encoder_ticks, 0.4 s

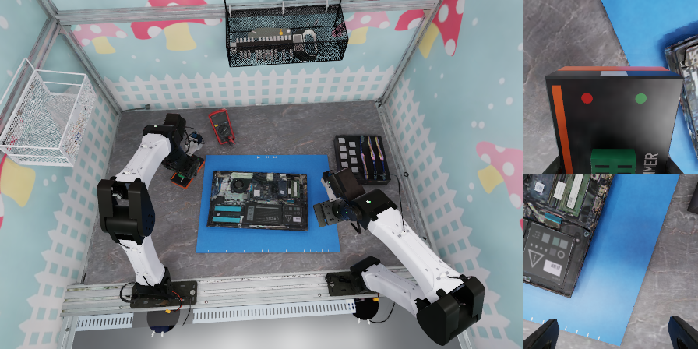R joints 24 59 48 -60 3 9, 203 -224 124, 32 8 -94, 26 -97 0, 90. L joints -8 112 92 -65 2 21, 386 244 85, 7 -5 -100, -49 -87 1, 60. Camera -95 10 948, 47 -3 -88, -6 -100 0
2322,2721,2600,1369,2083,2145,90,1954,3321,3092,1311,2071,2287,60

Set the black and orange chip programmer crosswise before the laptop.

2322,2721,2600,1369,2083,2146,90,1737,3138,2904,1345,2090,2398,19
